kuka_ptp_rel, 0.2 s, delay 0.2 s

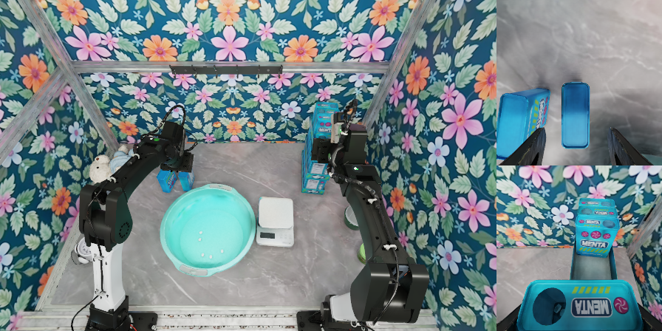R joints -3 82 77 -22 -2 0, 451 -317 316, 89 -1 -46, -1 -100 0, 80. L joints -14 123 110 -50 -4 -8, 510 183 133, 45 -5 -89, -11 -99 0, 60. Camera -112 -61 905, 63 -1 -78, -1 -100 0

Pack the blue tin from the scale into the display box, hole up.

R: PTP_REL {A1 -0.43, A2 1.01, A3 0.68, A4 0.14, A5 0.23, A6 0.43}
R: GRIP(69.5)
L: PTP_REL {A1 -0.01, A2 -0.07, A3 0.01, A4 -0.03, A5 -0.01, A6 -0.02}
